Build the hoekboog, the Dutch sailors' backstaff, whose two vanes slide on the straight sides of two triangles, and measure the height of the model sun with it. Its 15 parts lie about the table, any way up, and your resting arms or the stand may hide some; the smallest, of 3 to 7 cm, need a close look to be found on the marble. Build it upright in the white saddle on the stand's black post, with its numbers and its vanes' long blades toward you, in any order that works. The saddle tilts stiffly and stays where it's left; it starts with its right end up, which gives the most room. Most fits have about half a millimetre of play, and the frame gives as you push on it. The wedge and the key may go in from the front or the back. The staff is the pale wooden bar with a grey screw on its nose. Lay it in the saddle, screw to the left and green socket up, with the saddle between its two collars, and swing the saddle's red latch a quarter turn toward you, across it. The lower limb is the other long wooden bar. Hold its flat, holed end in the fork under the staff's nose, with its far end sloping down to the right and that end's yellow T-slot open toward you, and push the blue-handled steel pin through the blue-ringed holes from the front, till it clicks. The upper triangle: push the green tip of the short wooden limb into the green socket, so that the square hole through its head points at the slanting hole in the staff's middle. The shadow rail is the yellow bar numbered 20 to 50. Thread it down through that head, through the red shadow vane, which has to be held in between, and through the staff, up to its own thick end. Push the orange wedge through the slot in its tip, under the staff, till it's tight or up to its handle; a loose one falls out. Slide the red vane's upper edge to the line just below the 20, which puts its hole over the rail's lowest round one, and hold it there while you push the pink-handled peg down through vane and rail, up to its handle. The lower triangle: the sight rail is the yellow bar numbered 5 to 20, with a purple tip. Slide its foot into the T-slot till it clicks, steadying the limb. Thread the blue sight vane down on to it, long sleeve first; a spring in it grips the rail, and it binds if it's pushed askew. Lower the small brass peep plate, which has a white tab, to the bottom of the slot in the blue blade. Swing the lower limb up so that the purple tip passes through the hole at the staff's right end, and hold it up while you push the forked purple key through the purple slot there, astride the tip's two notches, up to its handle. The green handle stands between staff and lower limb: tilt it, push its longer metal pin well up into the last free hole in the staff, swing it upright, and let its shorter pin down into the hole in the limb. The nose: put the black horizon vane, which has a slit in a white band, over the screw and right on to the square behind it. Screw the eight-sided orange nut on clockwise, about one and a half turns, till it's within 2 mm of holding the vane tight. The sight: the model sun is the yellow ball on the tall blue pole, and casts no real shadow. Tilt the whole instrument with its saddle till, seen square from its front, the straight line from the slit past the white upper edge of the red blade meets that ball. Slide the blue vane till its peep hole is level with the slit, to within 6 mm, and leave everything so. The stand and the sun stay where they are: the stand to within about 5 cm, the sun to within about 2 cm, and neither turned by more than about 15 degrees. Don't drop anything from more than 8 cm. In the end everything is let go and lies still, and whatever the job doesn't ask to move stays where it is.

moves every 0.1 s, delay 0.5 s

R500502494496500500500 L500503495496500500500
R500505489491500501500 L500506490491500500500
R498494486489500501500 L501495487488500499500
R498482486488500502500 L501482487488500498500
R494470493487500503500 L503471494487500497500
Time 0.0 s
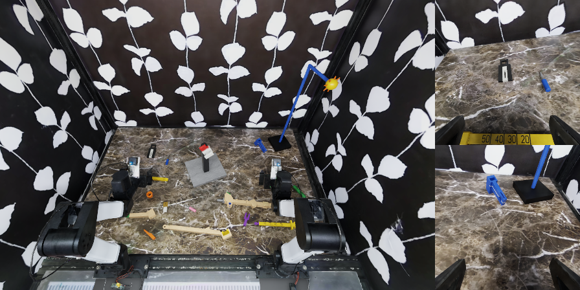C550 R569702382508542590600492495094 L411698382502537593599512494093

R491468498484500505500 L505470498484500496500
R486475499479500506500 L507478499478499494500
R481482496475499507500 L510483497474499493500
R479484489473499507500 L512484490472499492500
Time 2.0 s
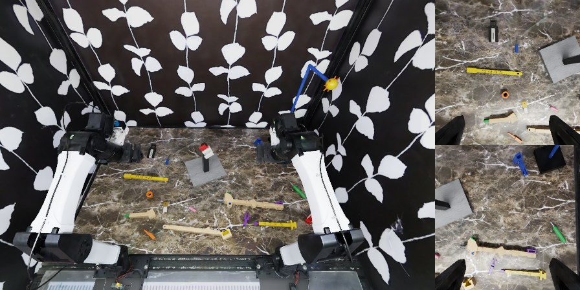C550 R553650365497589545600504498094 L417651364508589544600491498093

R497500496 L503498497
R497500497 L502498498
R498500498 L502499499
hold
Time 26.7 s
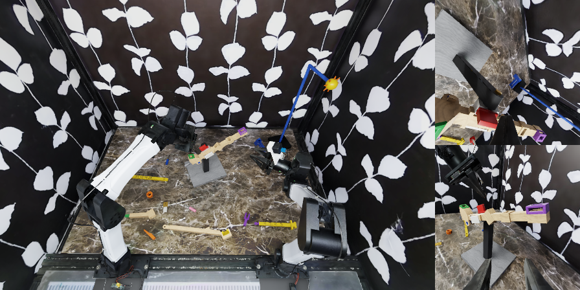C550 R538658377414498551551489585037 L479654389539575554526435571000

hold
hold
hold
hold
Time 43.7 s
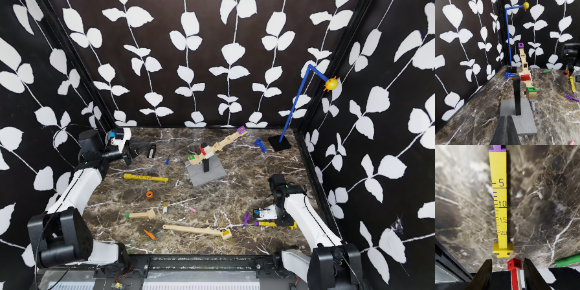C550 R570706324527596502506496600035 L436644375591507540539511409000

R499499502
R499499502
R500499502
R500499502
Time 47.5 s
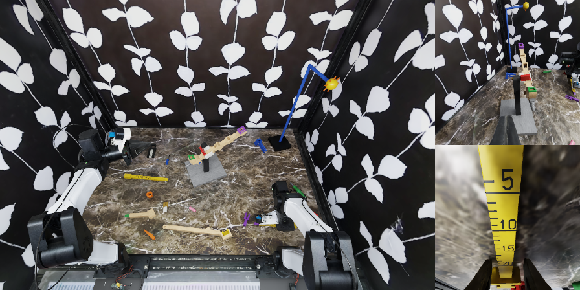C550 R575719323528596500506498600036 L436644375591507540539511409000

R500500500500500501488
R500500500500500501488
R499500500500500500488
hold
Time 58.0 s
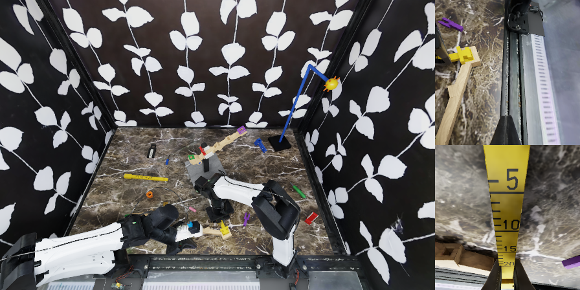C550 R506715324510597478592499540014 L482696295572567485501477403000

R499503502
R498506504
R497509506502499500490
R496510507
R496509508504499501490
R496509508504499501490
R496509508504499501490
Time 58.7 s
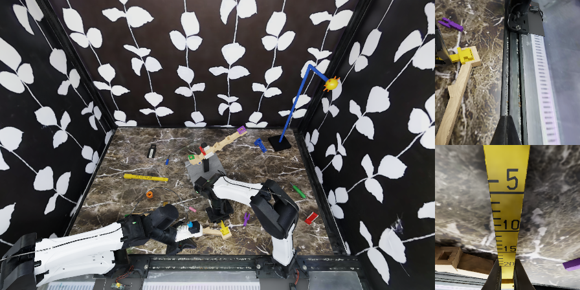C550 R507716324511597477592499540014 L482696295572567485501477403000

R497509507503500501490
R497509507503500501490
R497509507503499501490
R498505504502500500490
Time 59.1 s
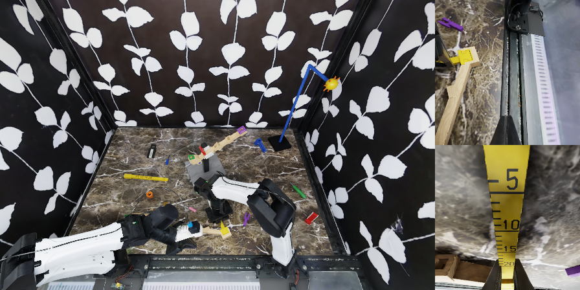C550 R506718324512597477592499540014 L482696295572567485501477403000

R499501501501500500490
R500499500500500500490
R500497499
R500497499
R500497499
R500497500
R500497500
R500497500
R500497500
R500497500
R500497500
R500497500
R500497500
R500498500
R501498500
R500498500
R500498500
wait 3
R500499500
R499498501501500501490
R499498501501500501518
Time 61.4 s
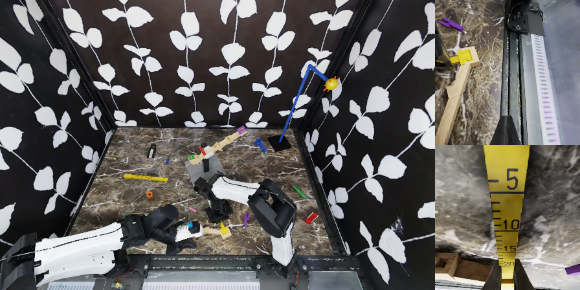C550 R506717324511597477592499540014 L482696295572567485501477403000

R499498502501500501518
R499500501501500500515
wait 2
R500502502
R500502501
R500502501
hold
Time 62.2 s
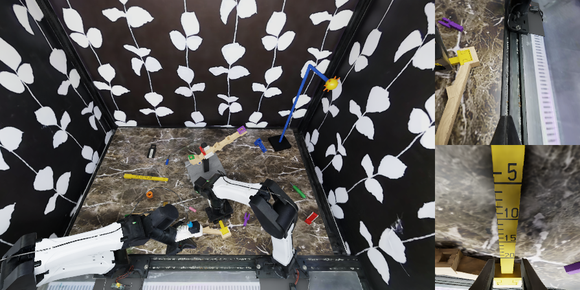C550 R506716324510597478592499540030 L482696296572567485501477403000

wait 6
R499500501 L500499497497498501500
R499498501501500501500 L500498495494497502500
R499498501 L503493489491496504500
R499498501 L505488484488495505500
R501495500500500499500 L507484478486495505500
R503492498499500498500 L506483476485493506500
R504483499499499498500 L505484475484493507500
R503475500498498498500 L504483476485492508500
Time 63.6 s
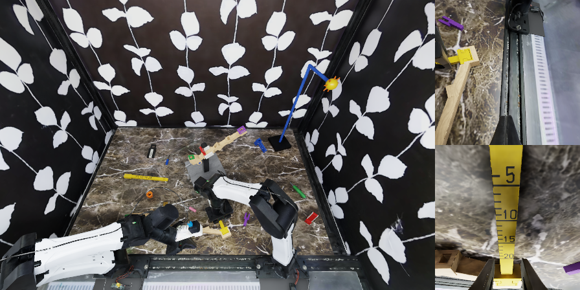C550 R506717325511597478592499540030 L482696295572568485503475403000

R498470502499493500505 L503484476485492508500
R494468503501488502505 L502484476485492509500
R489474500502479504506 L501485476486492509500
R484481496503471505500 L501484476486492509500
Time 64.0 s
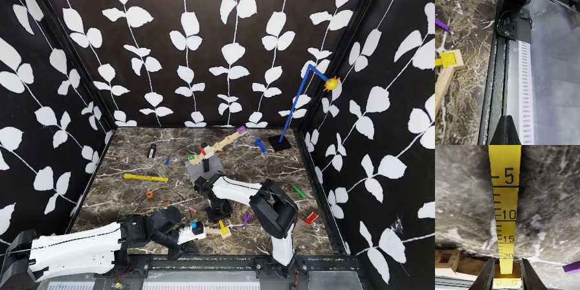C550 R506716325511597479592498540030 L485689288571567478504464407000

R479488491504464506500 L499484476486492509500
R476493490505461507500 L498484476486492510500
R475495490505459507500 L497484475487492510500
R472495492505459508500 L496484475487493511500
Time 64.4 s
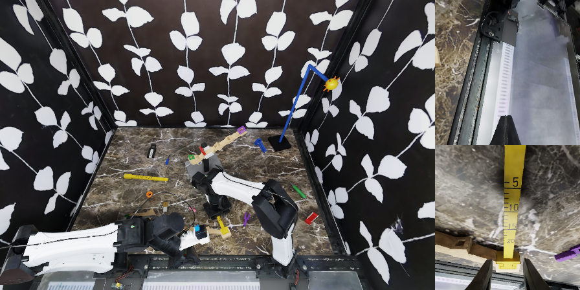C550 R503709327510598480590499544035 L487682280569566470509452413000

R470495493506459509500 L493484474486492512500
R469496493506459509500 L492483474486491513500
R472497492505463508500 L488481470484490515500
R473497492504466508500 L485480468483489517500
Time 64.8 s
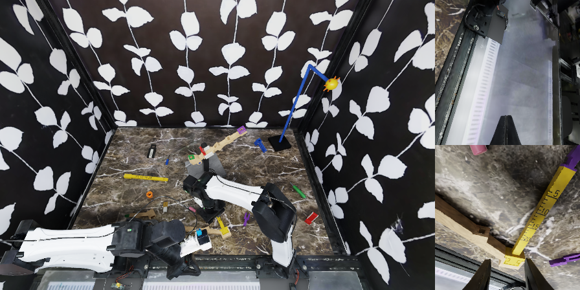C550 R497707324511599487571501571038 L488675271566566464515441421000

R479497494503476506500 L479476465481487520500
R484498496502483504500 L475473462480486523500
R488498498501490503500 L468469459479486526500
R491498500501494503500 L463467458478485529500
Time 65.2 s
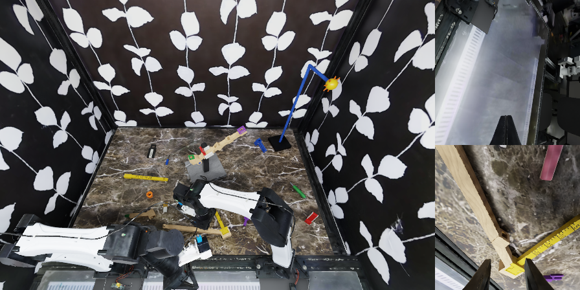C550 R489706320508600496538501592038 L486667262562566456523432430000

R493499500500496502500 L457466460479485531500
R494500499500497502500 L453466463480485532500
R494500499500497501500 L454466469482488528500
R494500499500497501500 L457466474484490525500
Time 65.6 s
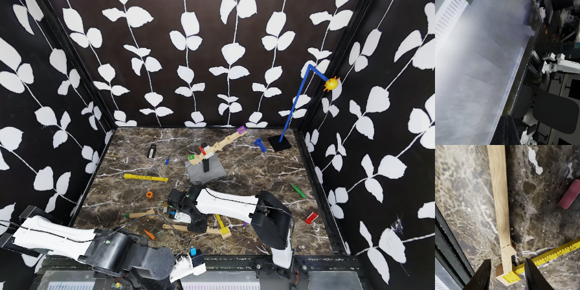C550 R484705318504600499517500599038 L480656248554565447537425446000

R495500499 L478468490487492512500
R497501499 L498469503489494501500
R499502499 L526475525494491487500
R499502500 L542474540497489477500
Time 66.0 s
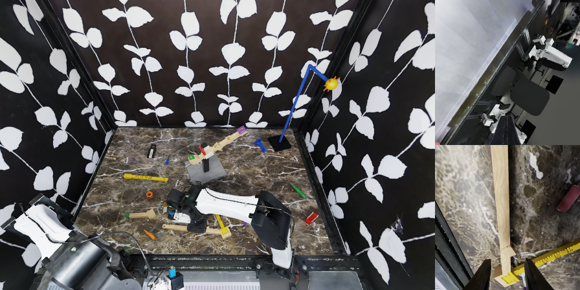C550 R484705318503600500515500599038 L467640232542562434557425465000

R500502500 L546473551500488470500
L543476554504489468500
L535481554508490470500
L531483553510491472500
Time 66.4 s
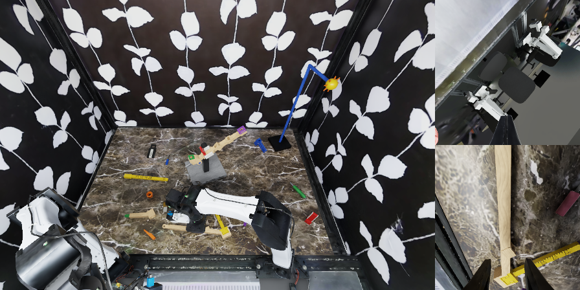C550 R482704318502600501512499599038 L460629228540556428565427479000

L523484551512491474500
L518484549514491475500
L511484546516492477500
L507484546517492477500
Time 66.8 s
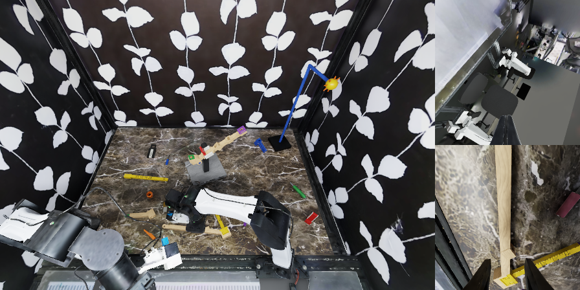C550 R482705318502600500512499599038 L475622247566543438548413491000

L503484548521491478500
L500485550523490478500
L495482553528488478500
L491481556531487478500
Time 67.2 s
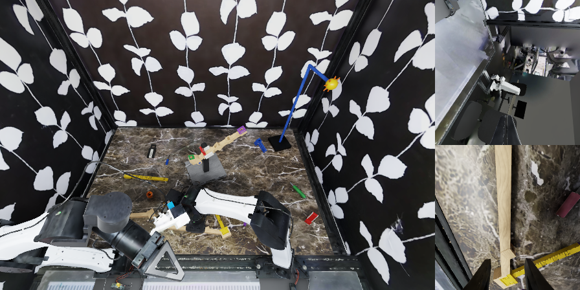C550 R482705318502600500512499599038 L483618267583532454529405487000

L490483557532486480500
L491486556533487482500
L497494553530489486500
L502500551529490489500
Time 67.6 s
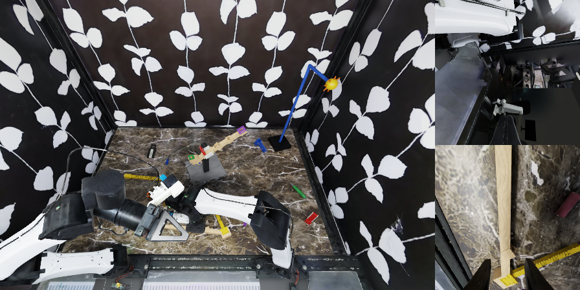C550 R482705318502600500512499599038 L484613285594521473514405474000

L504505548527492491500
L504510549526492493500
L500514550526492494500
L495515549527491495500
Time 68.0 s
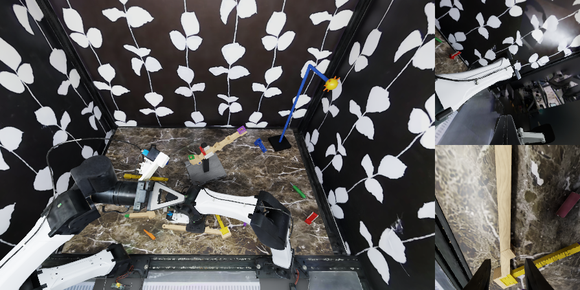C550 R482705318502600500512499599038 L480610306600509497507413451000

L489517547528491495500
L485516544530491496500
L480520542531490497500
L477522540531490499500
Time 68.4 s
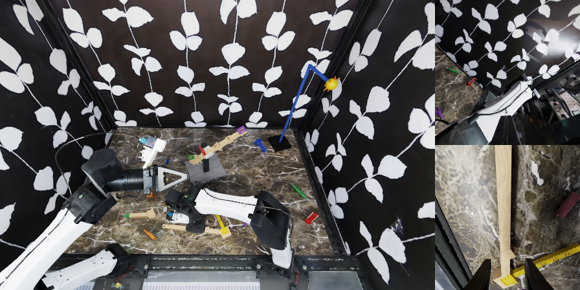C550 R482705318502600500512499599038 L480614323599503510508425434000

L473523535532489500500
L470523532532489501500
L464526526534488503500
L460527522536487505500
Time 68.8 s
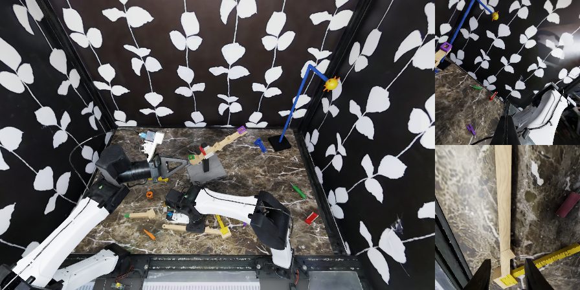C550 R482705318502600500512499599038 L476623341598498521516439422000

L454531514538485508500
L451534509539484510500
L452536503534484511500
L455536499530484511500
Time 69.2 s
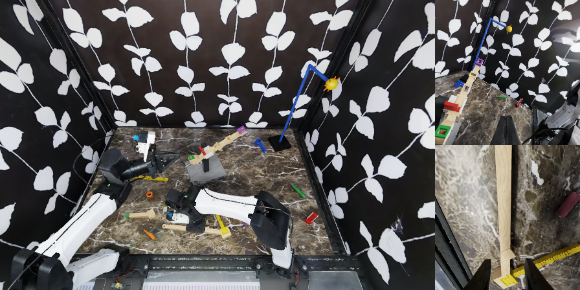C550 R482705318502600500512499599038 L467634354594493533528460413000

L466529496519488508500
L475525496510491505500
L488512496506495503500
L495507496504497502500
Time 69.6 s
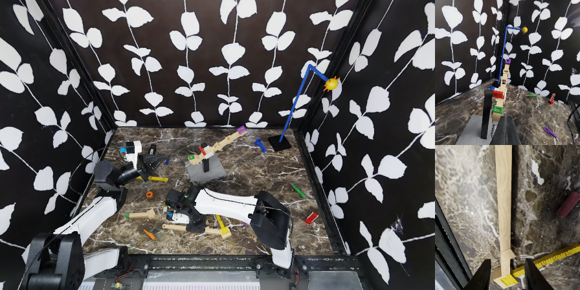C550 R482705318502600500512499599038 L450647362588489547545487412000

L500504496
L500505497
L500505498
L500505498
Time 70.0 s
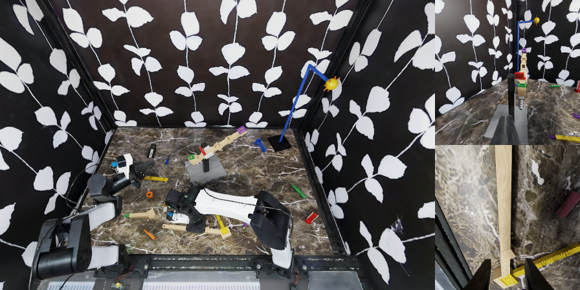C550 R482705318502600500512499599038 L438658362582488556557504418000

L499504498
hold
hold
L499499501
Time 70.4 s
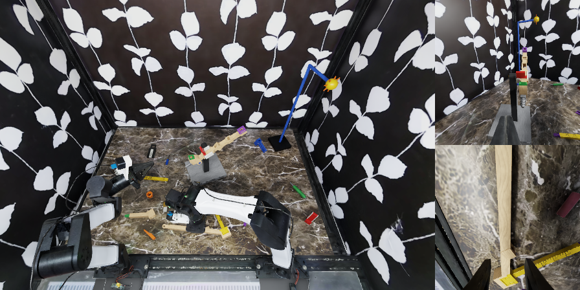C550 R482705318502600500512499599038 L438658362582487556557507418000

L499499501
hold
hold
hold
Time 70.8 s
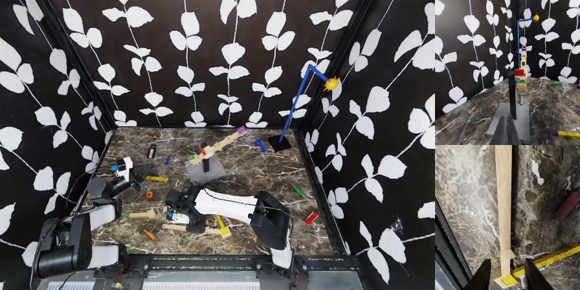C550 R482705318502600500512499599038 L438659361582488556557507418000

hold
R495505501500500503500
R491509502501500505500
R491517502500500505500
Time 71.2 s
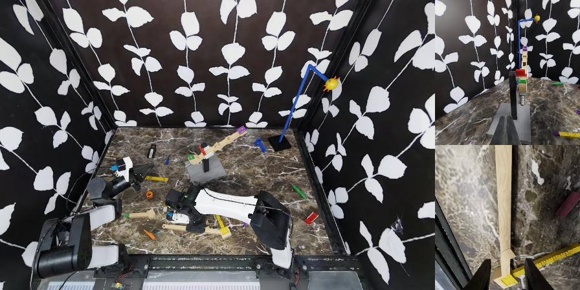C550 R482705318502600500512499599038 L438659361581487557558507419000

R490520502500500506500
R491521502499500505500
R491515501499499504500
R492513501499499504500
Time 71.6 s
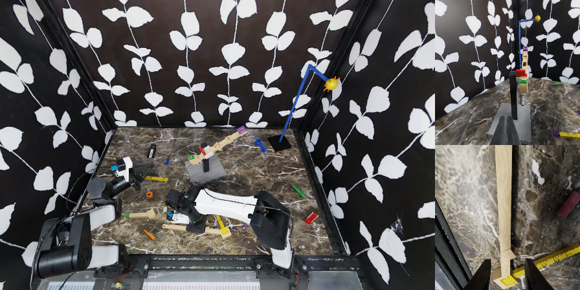C550 R482706318502600500512499599038 L438659361581487557558507419000

R494511500499499503500
R496512499
R496511499
R496509499498500502500
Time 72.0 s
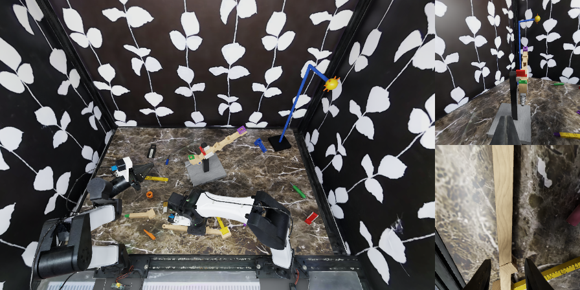C550 R482712317501600501512499599038 L438659361581487557558507419000

R497509498498500501500
R499509498498500500500
R500509497
R499506498
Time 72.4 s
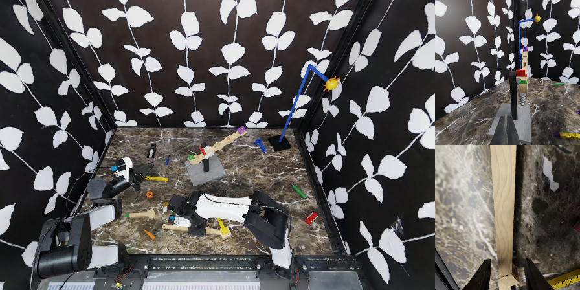C550 R482715317500600501511499599038 L438659361581487557558507419000

R498504499
R496502499
R496502499
R497502499
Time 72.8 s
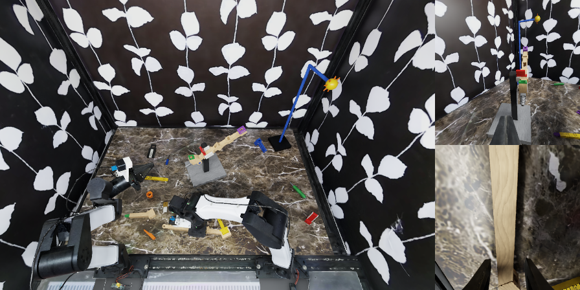C550 R483717317500600501511499599038 L438659361581487557558507419000

R497502499
R497502499
R498502499
hold
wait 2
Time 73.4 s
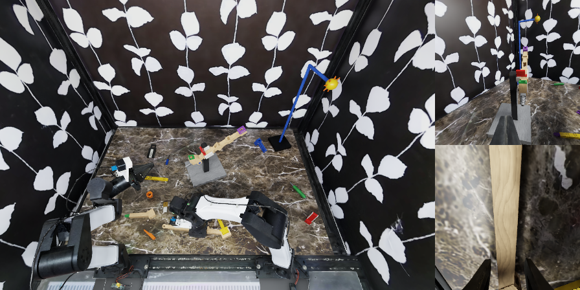C550 R483718317501600500511500599038 L438659361581487557558507419000

hold
R500500500499500499462
R500500500499500499462
R500500500500500499485
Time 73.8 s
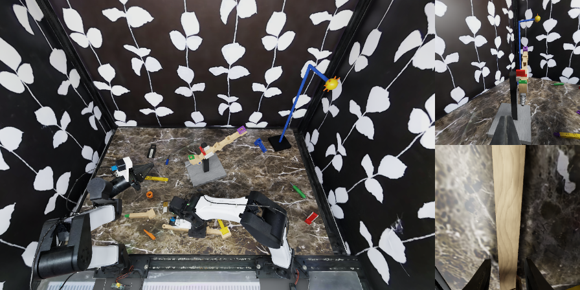C550 R482718317500600499511501599038 L438659361581487557558507419000

R500500501500500499486
R500500501500500499486
hold
hold
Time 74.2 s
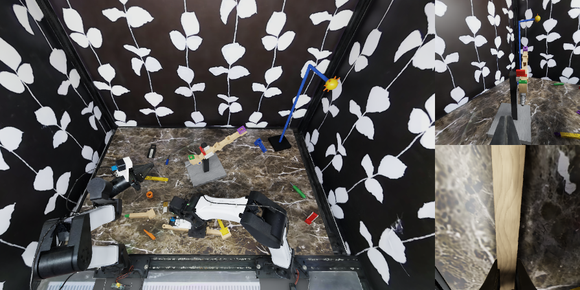C550 R482718317500600499511501599016 L438659361581487557558507419000

hold
hold
hold
R504496499499500498490 L496510508496495501514
R506492498498500497490 L493521515491489502509
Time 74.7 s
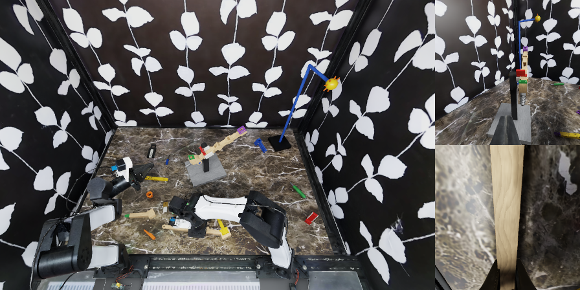C550 R482719317500600499511501599016 L438659361581487557558507419000

R505482499499499498490 L488537526485480506520
R503472500500499500490 L484549533480473509512
R500463509503499509490 L483560538476467511519
R498455518506498517490 L480566542473463512512
R507448529510499527490 L478567543472461513507
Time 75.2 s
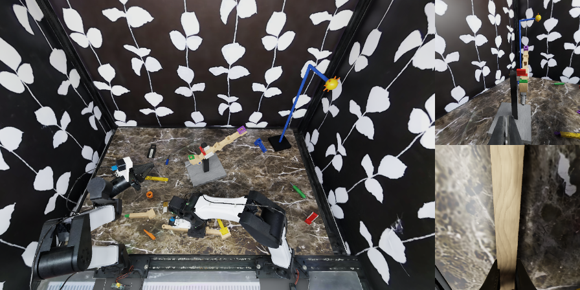C550 R482718317501600498511502599016 L437660362580489559560506420007

R513446536512499534490 L476566544472460513500
R519450538513499536490 L478563543473460513500
R517453538514499537490 L480562541474461513500
R514455537515497537490 L485555538477465511500
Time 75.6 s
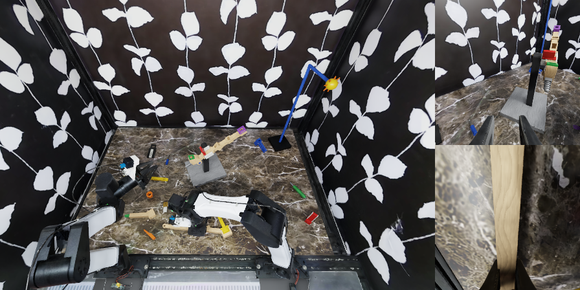C550 R483714318502600498511502599016 L435672370564506576577497436030

R513454535515496538490 L488549536479469510500
R512449537517495540490 L495532531487478506500
R512444538519495542490 L502518526493487503500
R516438541522495544490 L502508515497492501500
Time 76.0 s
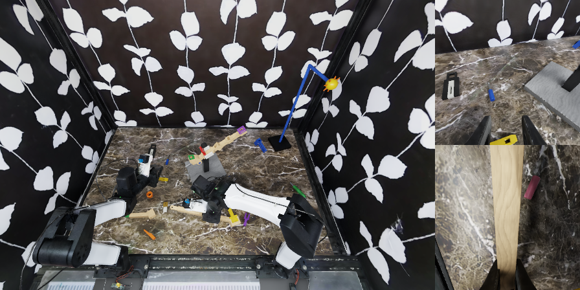C550 R493701329477597507516497599016 L433694381533538586594494466034

R519433544524495546490 L502503510499495499500
R525431546526496545490 L501500506500497499500
R528429546527497544490 L502500506
R527433540526497539490 L503499507
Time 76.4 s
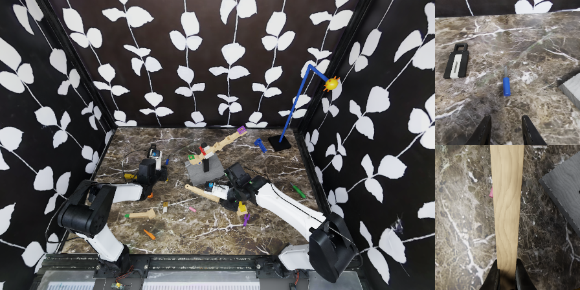C550 R505692341449584518525494597016 L432709392508558581600501490034

R526440536524497534490 L503499507
R521449527521497528490 L503499506
R518453521519497523490 L503500503
R513457514517496519490 L502499502
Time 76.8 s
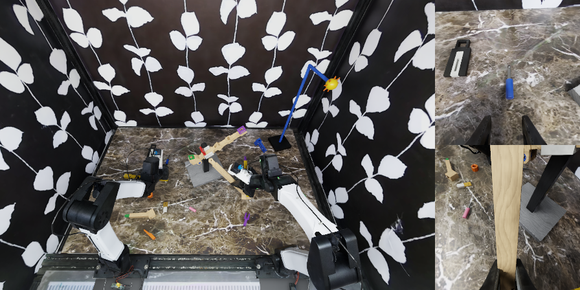C550 R519679357425556536538492592016 L432710393503560580600502494034

R511460511516497516490 L501498502
R509467507514497513490 L500498502
R508472505513498510490 L500498501
R505479502510498507490
